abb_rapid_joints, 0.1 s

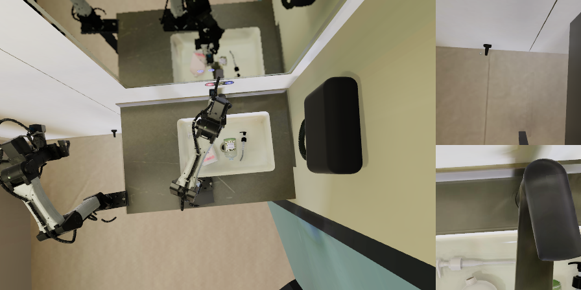R joints -32 88 94 -70 -11 -22, 315 -396 384, 47 -8 -88, -15 -99 1, 0. L joints 12 77 99 -83 5 11, 281 271 437, 48 0 -88, -2 -100 -1, 94. Camera 66 -374 1445, 10 -1 -100, -17 -98 0
T_ROB_R: MoveAbsJ [-32.4,87.9,94.5,-70.0,-10.6,-21.9], vmax, fine, tool0;
T_ROB_R: g_MoveTo 0.0;
T_ROB_L: MoveAbsJ [11.7,77.5,98.8,-83.2,5.2,11.3], vmax, fine, tool0;
T_ROB_L: g_MoveTo 94.0;

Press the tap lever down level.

T_ROB_R: MoveAbsJ [-36.2,93.0,93.5,-63.3,-13.1,-24.5], vmax, fine, tool0;
